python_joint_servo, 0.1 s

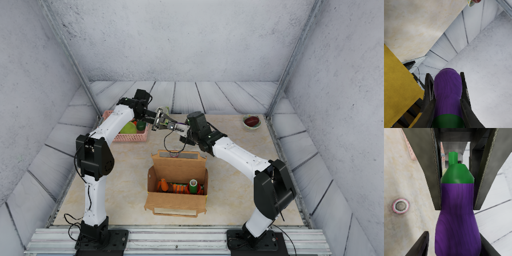R joints 36 94 75 -14 3 -49, 408 -22 241, 72 44 -54, 69 -31 65, 53. L joints -16 125 120 -61 68 -71, 415 25 264, -10 -93 -34, 68 -32 66, 30. Camera -145 -56 875, 66 0 -75, 0 -100 1
right.servo_j([0.626, 1.646, 1.314, -0.239, 0.058, -0.850])
right.gripper.move(0.053)
left.servo_j([-0.275, 2.175, 2.089, -1.068, 1.186, -1.235])
left.gripper.move(0.030)

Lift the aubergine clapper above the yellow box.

right.servo_j([0.629, 1.645, 1.328, -0.222, 0.056, -0.853])
right.gripper.move(0.052)
left.gripper.move(0.025)
